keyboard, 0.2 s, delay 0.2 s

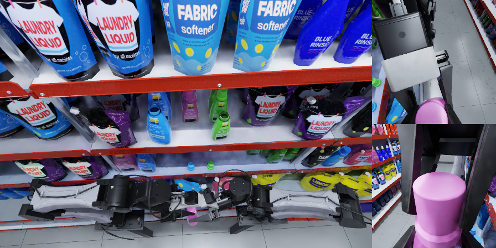R -6 736 120, -95 10 -29, -29 2 96, 50. L -4 680 123, 77 63 -4, -3 -4 -100, 31. Camera 969, -2 84 54, 100 3 0

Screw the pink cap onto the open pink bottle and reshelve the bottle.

R> r1 q4 x42 L> a1 r2 e5 x11
